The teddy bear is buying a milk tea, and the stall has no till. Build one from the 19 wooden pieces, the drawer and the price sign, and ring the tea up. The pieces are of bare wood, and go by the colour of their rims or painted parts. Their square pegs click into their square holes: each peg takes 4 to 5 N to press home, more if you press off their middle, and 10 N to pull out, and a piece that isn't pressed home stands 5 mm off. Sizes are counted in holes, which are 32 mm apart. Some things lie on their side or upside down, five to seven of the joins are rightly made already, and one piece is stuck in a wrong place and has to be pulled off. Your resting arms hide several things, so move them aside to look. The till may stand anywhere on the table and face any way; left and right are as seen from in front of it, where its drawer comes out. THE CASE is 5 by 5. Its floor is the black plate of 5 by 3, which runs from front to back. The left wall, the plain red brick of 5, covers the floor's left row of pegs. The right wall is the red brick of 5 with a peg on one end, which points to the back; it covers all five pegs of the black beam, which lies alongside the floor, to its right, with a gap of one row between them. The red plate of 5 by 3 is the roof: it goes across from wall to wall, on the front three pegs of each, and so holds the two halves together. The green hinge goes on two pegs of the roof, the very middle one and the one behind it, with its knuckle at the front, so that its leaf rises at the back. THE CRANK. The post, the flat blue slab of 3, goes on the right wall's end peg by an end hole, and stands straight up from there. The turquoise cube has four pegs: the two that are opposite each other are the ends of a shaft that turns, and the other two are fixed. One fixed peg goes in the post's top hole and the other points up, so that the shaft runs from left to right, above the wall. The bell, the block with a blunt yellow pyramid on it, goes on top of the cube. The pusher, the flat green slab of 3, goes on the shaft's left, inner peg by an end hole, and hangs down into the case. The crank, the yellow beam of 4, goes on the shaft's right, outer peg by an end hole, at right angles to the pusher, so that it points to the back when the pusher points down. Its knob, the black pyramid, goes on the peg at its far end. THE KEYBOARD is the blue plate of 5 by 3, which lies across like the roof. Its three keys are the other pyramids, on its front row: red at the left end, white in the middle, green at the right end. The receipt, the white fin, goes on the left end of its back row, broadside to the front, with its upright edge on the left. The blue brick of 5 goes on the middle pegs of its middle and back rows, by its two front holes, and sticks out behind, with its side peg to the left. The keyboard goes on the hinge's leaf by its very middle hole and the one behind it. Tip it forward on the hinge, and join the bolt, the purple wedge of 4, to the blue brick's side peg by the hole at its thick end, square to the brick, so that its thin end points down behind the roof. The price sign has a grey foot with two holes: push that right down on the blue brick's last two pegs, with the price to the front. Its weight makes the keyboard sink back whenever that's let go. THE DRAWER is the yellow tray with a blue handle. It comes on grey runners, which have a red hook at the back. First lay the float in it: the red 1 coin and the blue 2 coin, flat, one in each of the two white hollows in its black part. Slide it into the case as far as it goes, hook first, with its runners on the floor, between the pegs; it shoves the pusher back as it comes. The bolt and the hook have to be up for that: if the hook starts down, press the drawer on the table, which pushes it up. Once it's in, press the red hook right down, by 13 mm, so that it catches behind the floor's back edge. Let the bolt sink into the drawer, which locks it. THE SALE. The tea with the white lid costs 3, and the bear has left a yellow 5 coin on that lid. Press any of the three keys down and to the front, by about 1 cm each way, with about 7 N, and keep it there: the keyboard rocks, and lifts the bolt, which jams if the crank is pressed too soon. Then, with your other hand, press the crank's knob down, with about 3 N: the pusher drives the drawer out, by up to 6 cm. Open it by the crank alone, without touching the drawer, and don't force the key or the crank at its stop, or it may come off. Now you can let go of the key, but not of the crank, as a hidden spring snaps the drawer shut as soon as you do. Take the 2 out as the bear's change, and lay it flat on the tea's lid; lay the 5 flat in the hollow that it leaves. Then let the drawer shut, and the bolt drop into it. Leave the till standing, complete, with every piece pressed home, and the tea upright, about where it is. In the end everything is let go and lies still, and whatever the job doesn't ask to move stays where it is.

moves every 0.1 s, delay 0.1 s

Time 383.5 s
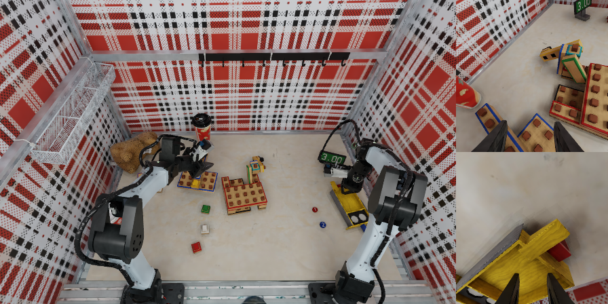C550 R623707374497600499549502587029 L484676391567552553553515417047

R503493501501499496500 L501499499
R503493501501499496500
R503493501501499496500
R503493501501500496500
R503493501501500496500
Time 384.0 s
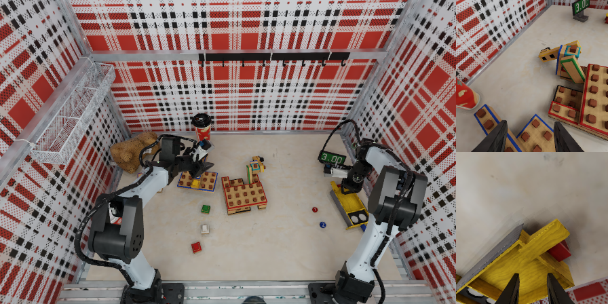C550 R623707374498600499549502587029 L484676390568551552553515417047

R503493501501500497500
R503493501501500497500
R502493502501500497500
R502493502501499497500
R502493502501499497500
R502493502501500497500
R502493502501500497500
R502493502501500497500
R503493502501500497500
R503493502501500497500
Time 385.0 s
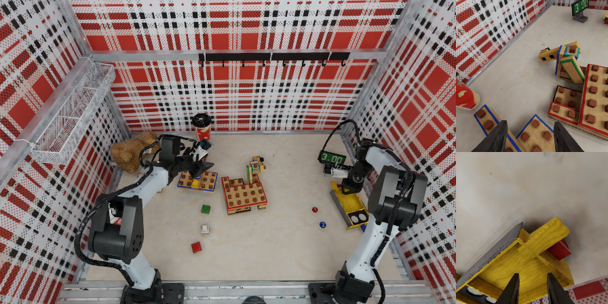C550 R624707374499600499550502587029 L485676390568551552553515416047

R502493502
R502493502
R502494502
R502493502
R501493502
R501493502
R501493502
R501494502
R501493502
R501494502
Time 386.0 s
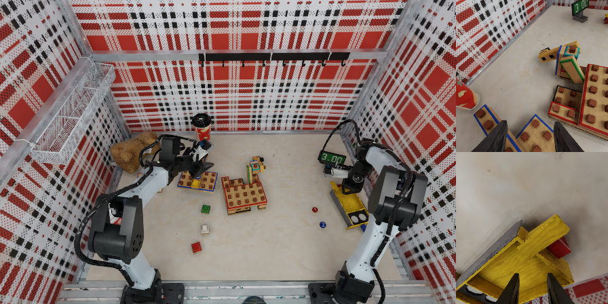C550 R624707374500600499550501587029 L485676390568551552553515416047

R501494502
R501494502
R501494502
R501494502
R501494502
R500495502
R500496502
R500497502
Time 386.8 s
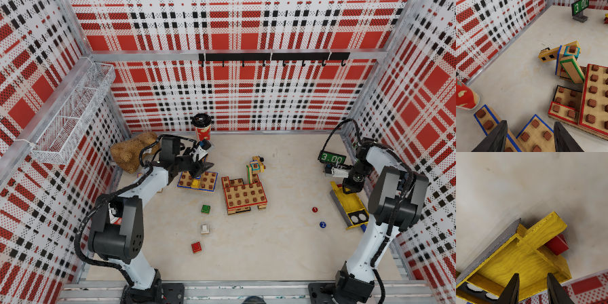C550 R624706374501600499550500587029 L485676390568551552553515416047

R499499501
hold
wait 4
R499499501500499500471
R500499501500500500471
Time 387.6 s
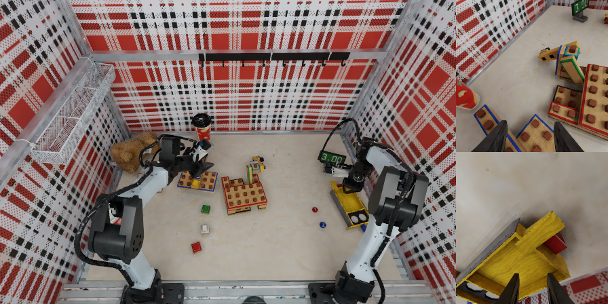C550 R624706375501600500550500587021 L485676390568551552553515416047

R500499500500500500488
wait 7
R501501500
R501502500
R503504499501501501500
R504506498501502501500
R503506498
R502506498
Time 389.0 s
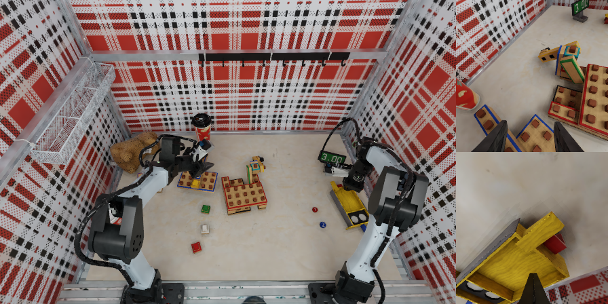C550 R624706375501600500550499587000 L485676390568551552553515416047

R502507497
R502506497
R501506497
R501506497
R501506497
R501506497
R501506497
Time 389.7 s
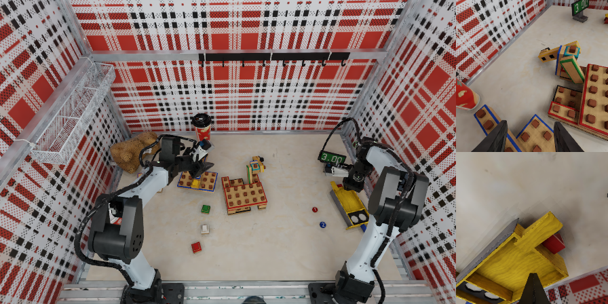C550 R625706375501600501550499587000 L485676390568551552553515416047

R501505498
R501503500
hold
hold
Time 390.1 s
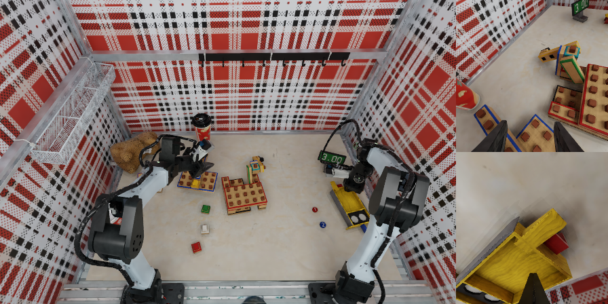C550 R625707374501600501551499586000 L485676390568551552553515416047

hold
R499502499
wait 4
R500504500
R500506500
R500506500
R500508500
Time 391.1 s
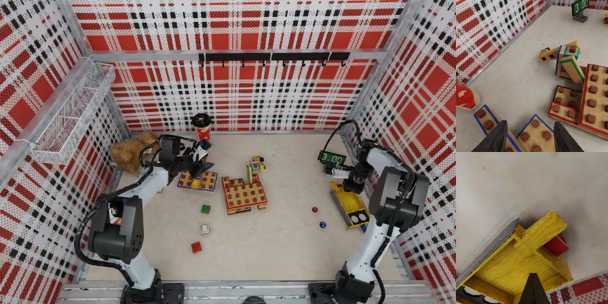C550 R625708374500600501551499586000 L485676390568551552553515416047

R500510500
R500509500
R500510500
R501511501
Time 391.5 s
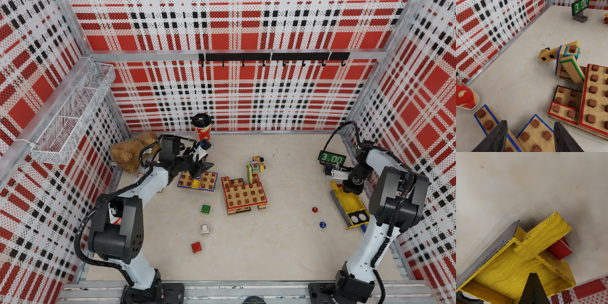C550 R625709374500600501551499586000 L485676390568551552553515416047

R500512500
R500512500
R500513498
R499515497497500501500
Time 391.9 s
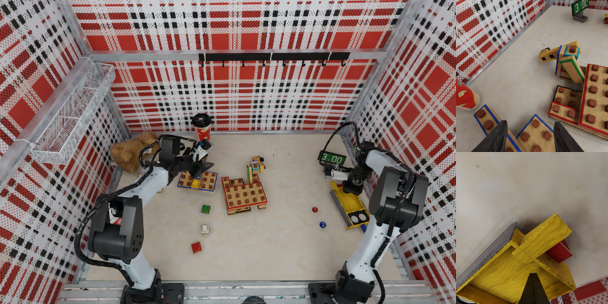C550 R625710374501600502551497586000 L485676390568551552553515416047

R499514497497500501500
R499514497496500501500
R499517495495500501500
R498517495495500502500
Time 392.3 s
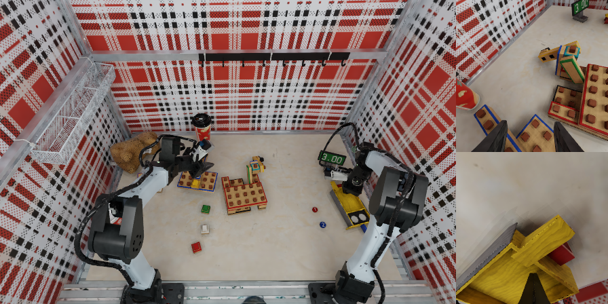C550 R625711374501600502551498586000 L485676390568551552553515416047

R498519494495500502500
R498520493494500502500
R498519494495500502500
R498519493494500502500
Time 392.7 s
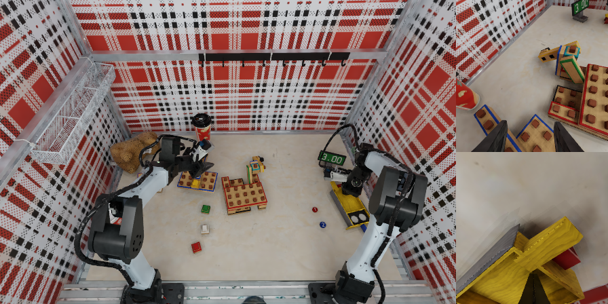C550 R625712373500600501551499586000 L485676390568551552553515416047

R497522492494500502500
R497521492494500502500
R497523490493500502500
R497523489492500502500
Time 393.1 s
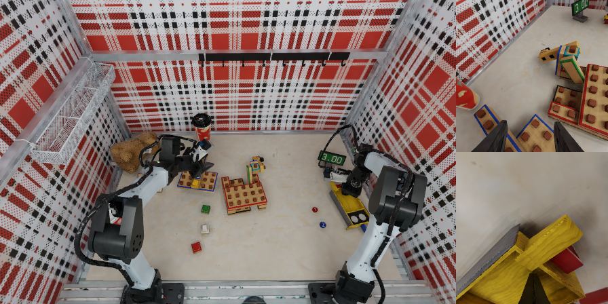C550 R625713374500600501551499586000 L485676390568551552553515416047

R497522489492500502500
R496523488492500502500
R496524487491500502500
R496525485491500503500
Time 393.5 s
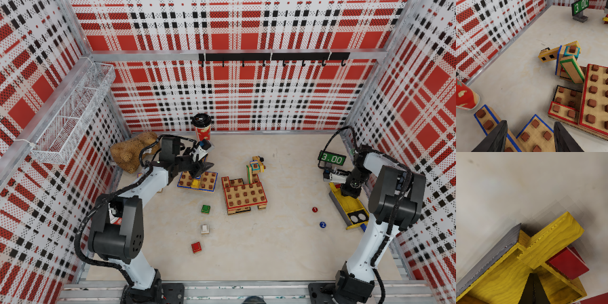C550 R625715373500600501551500586000 L485676390568551552553515416047

R495528484490500503500
R495528484490500503500
R494530482489500503500
R494533481489500503500
R494535479488500503500
R493536478487500504500
R500500500500500500500
hold
hold
hold
hold
R500500500
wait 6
R500491500500500500539
R500483500500500500539
R493472500503502502526
R486462500507505504500
R475463497512509507500
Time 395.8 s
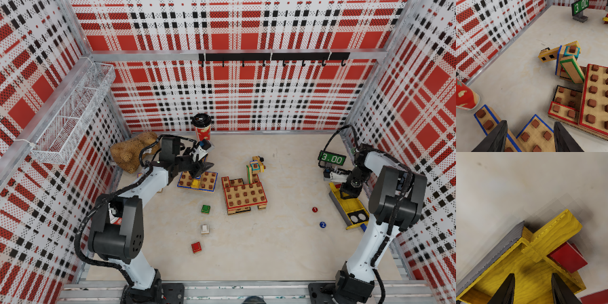C550 R624712373499600501552500585039 L485676390568551552553515416047

R466471494515511510500
R459485490515512514500
R457492494516512515500
R458495497517512517500
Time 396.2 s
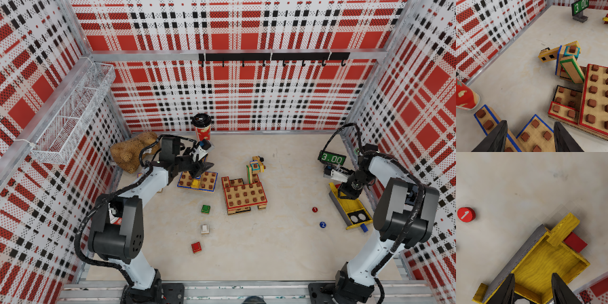C550 R615703367490599513561496579039 L485676390568551552553515416047

R459493499519512517500
R459494498519511518500
R460495499519510518500
R470495504515507514500
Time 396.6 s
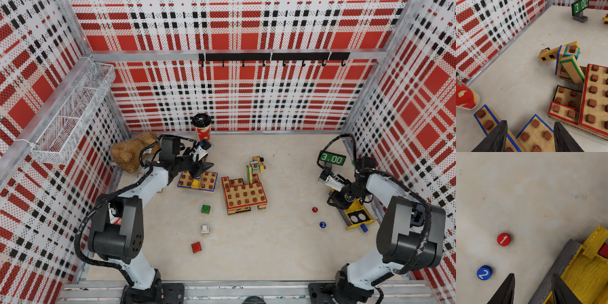C550 R603704361477594527571497570039 L485676390568551552553515416047

R476499507513505512500
R480501508512504510500
R481505503511503510500
R482503503510502508500
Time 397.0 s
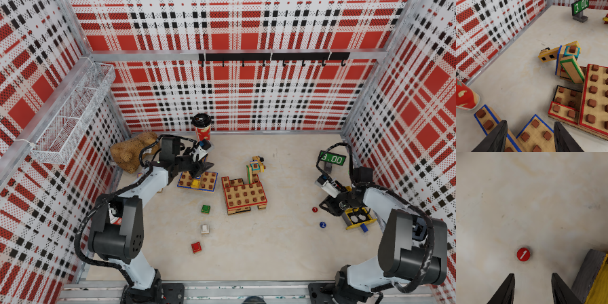C550 R595706357468587537577501564039 L485676390568551552553515416047

R488498508510501506500
R492498511508500503500
R495500511507500502500
R496503509506499501500
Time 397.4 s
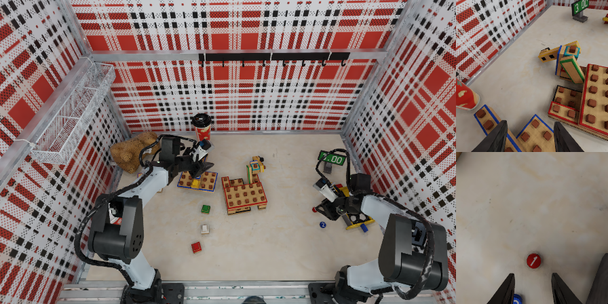C550 R593707358465584541578501563039 L485676390568551552553515416047

R496507506504499501500
R496508506503499501500
R496509506503499501500
R496508505
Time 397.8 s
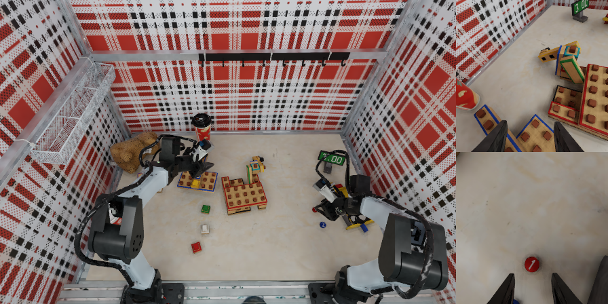C550 R593709358465583543578500562039 L485676390568551552553515416047

R496505504
R496502505502498501500
R496502505
R496502504
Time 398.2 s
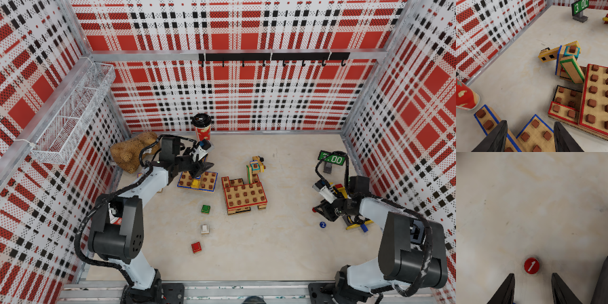C550 R592710358465583543578501562039 L485676390568551552553515416047

R496502504
R496502505
R496502505
R496502504
R496501505
R496501505
R497501505
R497501505
R496501505
R497501505
R497501505
R497501505
R497501505
R497501505
R497501504
R498500504
R498499503
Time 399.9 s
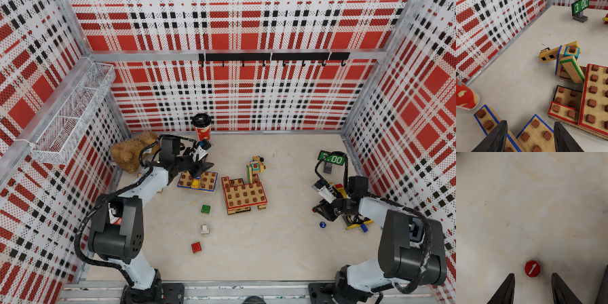C550 R592711359464583543578501563039 L485676390568551552553515416047

hold
hold
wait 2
R500505500
R500510500
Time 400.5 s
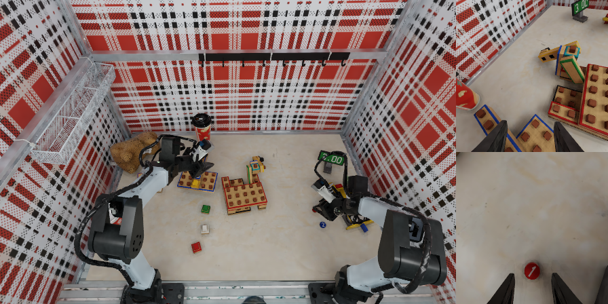C550 R592710359464582544577500564039 L485676390568551552553515416047

R500511499
R499512498
R499510499
R499510499
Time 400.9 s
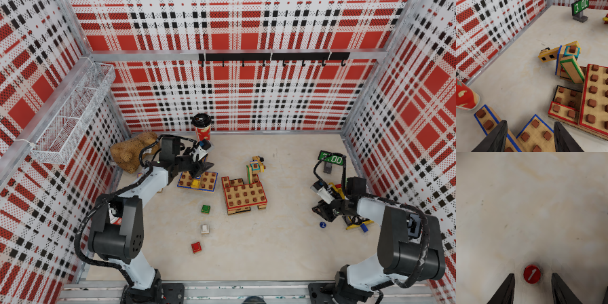C550 R592713359464582544577500564039 L485676390568551552553515416047

R500510499
R500510499
R500508499
R500507498
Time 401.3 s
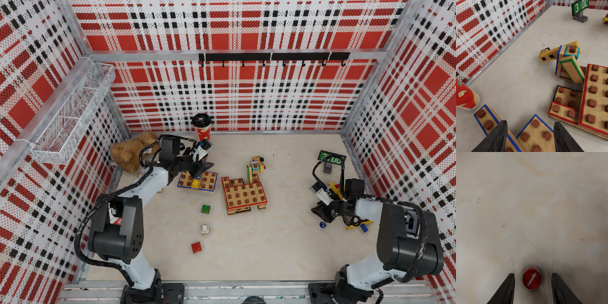C550 R591716360464582544577500564039 L485676390568551552553515416047

R500505498
R500504498
R500503498
R499503497
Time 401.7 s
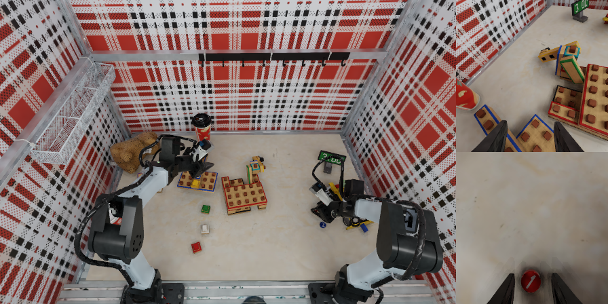C550 R591717360464582545577499564039 L485676390568551552553515416047

R499503496
R499503496
R500503496
R500503497
R500503497
R500503497
R500503497
R500503497
R500503497
R500502497
hold
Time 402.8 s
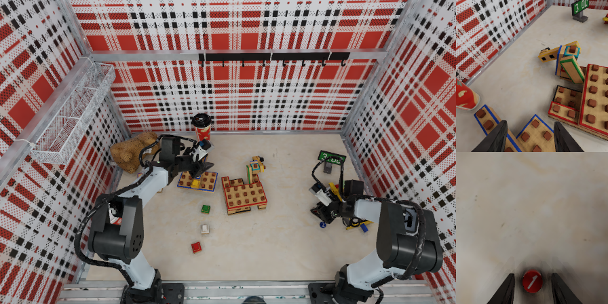C550 R591717359464582544577500564039 L485676390568551552553515416047

hold
hold
hold
R501500500500500500470
R501500500500500500470
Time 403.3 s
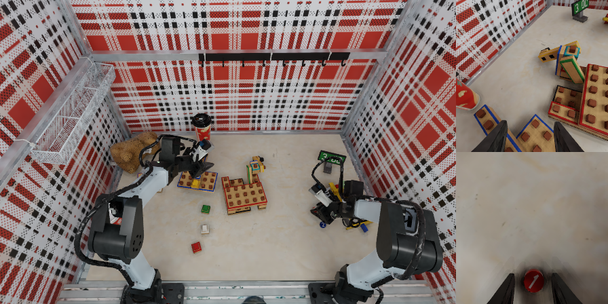C550 R591717359464582544577500564032 L485676390568551552553515416047

R501500500500500500483
R500500500500500500490
R500500500500500500490
R500500500500500500490
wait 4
R500491501
R500481501
R507466502500504500490
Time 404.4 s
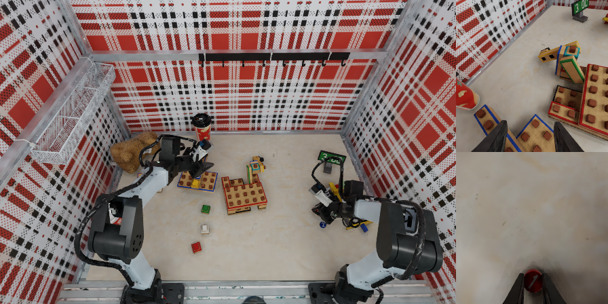C550 R591717358463583543577501564019 L485676390568551552553515416047

R514452504501508499490
R526451504501515499490
R535460500499520499490
R540474494496524499490
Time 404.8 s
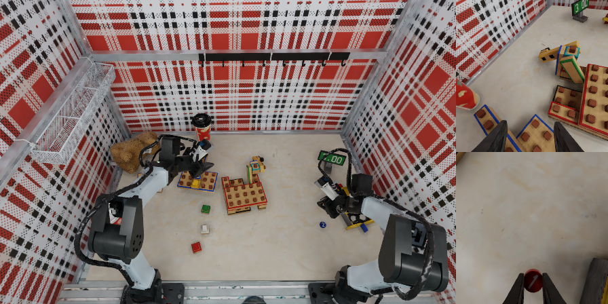C550 R597704361468581550583499556019 L485676390568551552553515416047

R541480492495526499490
R541482493497526499490
R543481494499527498490
R544483494500527498490
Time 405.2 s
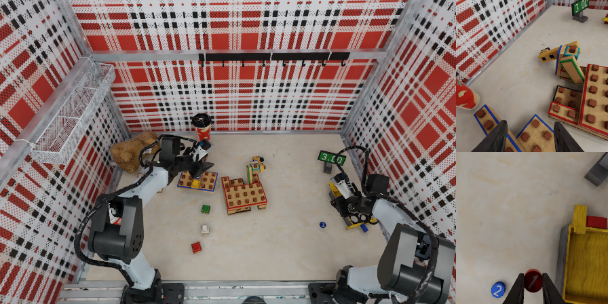C550 R608701357480583552594502533019 L485676390568551552553515416047

R544485494501527498490
R544489492501527498490
R543492491502527497490
R543496490502527497490
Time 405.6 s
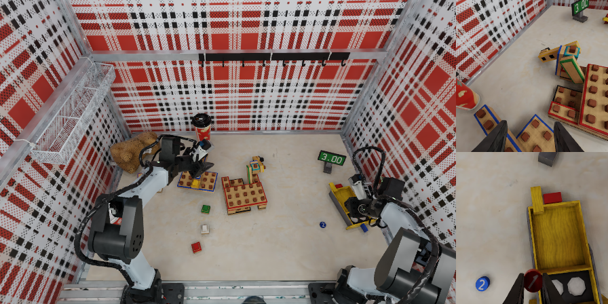C550 R619700355492584554599503510019 L485676390568551552553515416047

R542500489503526496490
R532499492503520496490
R527502494503516496490
R524502497504514496490
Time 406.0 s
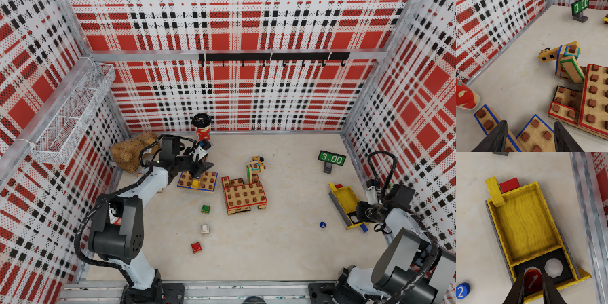C550 R628702351504584554599503488019 L485676390568551552553515416047

R524504497504513496490
R522505497503512496490
R518501500502509496490
R514502501502506496490
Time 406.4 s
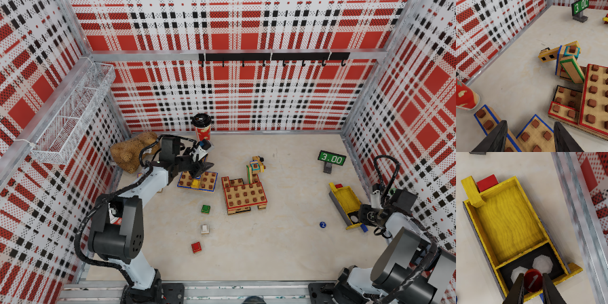C550 R632705349511584554597503476019 L485676390568551552553515416047

R511503502502504496490
R509505501501503496490
R509506501501503496490
R509505502501503496490
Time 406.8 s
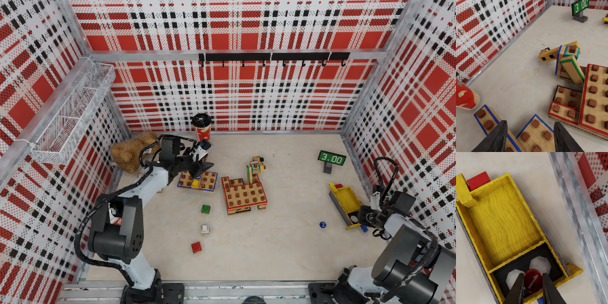C550 R633708348512583554597502475019 L485676390568551552553515416047

R509505502502503496490
R509502502502502497490
R508498502502502497490
R509496503502502497490
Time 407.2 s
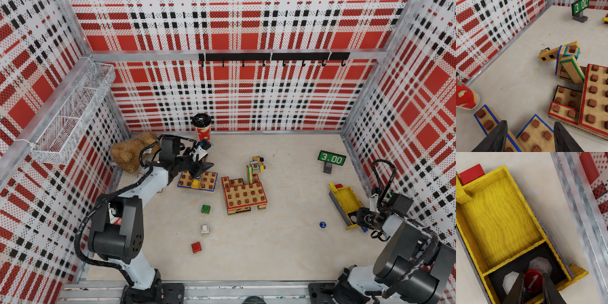C550 R633710348512583554597502475019 L485676390568551552553515416047

R508495503501502497490
R507496502501502497490
R507496502501502497490
R507496502501502497490
R507496502501502497490
R507496502501502497490
R507496502501502497490
R506496502501502497490
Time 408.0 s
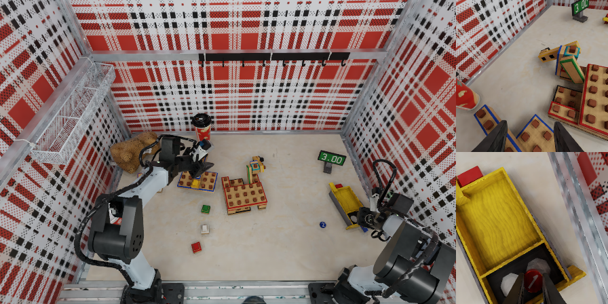C550 R634710349514583554597501474019 L485676390568551552553515416047

R505496501
R503497501
R503497501
R502497501
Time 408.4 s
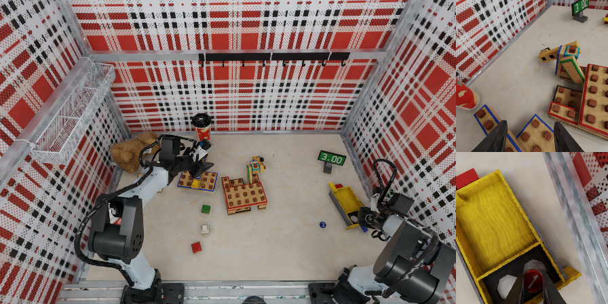C550 R635710349515583554596500473019 L485676390568551552553515416047

R502497501
R502497501
R502497501
R502497501
R501498501
R501497501
R501498501
R501498501
R501498501
R501498501
R501498501
R501499501
R501501501
R501503502
R501505501
R500507500
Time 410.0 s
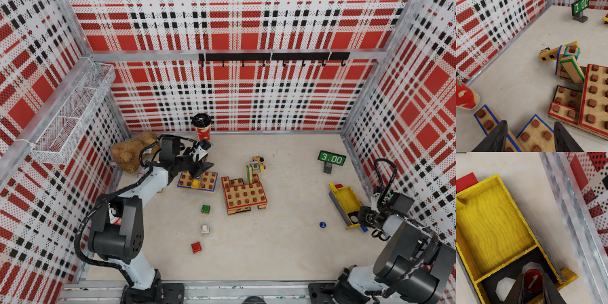C550 R635709350517581556596499473019 L485676390568551552553515416047

R499508499
R498508499
R498508498
R497508497
